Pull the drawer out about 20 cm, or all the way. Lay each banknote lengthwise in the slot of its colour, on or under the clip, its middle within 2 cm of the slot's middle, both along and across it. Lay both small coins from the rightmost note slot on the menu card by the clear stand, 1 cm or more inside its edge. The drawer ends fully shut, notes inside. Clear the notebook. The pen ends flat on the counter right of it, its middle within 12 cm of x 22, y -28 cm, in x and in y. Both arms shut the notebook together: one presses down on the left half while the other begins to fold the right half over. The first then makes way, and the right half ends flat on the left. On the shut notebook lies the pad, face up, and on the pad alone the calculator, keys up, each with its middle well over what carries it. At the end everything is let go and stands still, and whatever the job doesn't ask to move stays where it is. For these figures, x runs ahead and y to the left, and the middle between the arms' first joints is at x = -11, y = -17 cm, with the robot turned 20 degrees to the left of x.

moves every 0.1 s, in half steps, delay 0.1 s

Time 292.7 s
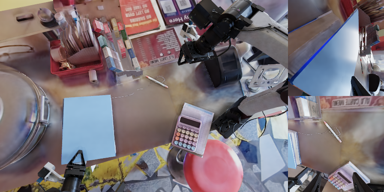C573 R541643329466594494589534529054 L434673242495549587538420547052

R510520485488498493500 L499518502516486448500
R510520485488498493500 L502498505518490464500
R509518488490498494500 L507488505516494476500
R505512493493498495500 L509490499512498485500
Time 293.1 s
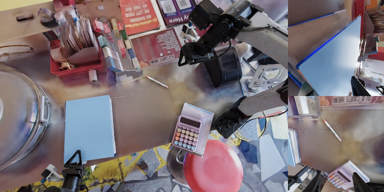C573 R542644328467594492589534529054 L432679242498547588513413547052

R501508496 L510490497510502491500
L511492498508504495500
L511492498508504497500
L511492498507504498500
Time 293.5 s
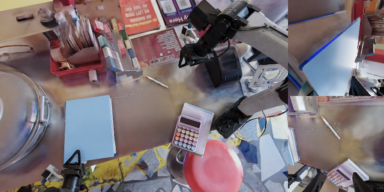C573 R542645327468594489590534529054 L432679242498546589508411546052

L510494497505504498500
L508496497
L507498498
L504498500
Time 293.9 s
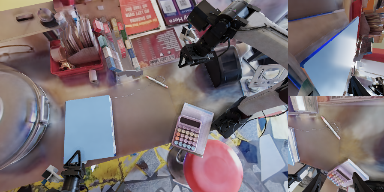C573 R543645327468594489590533529054 L432678242499544590508410543052

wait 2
L502500494
L502500490
L502500477496500500500
L502500467493500502500
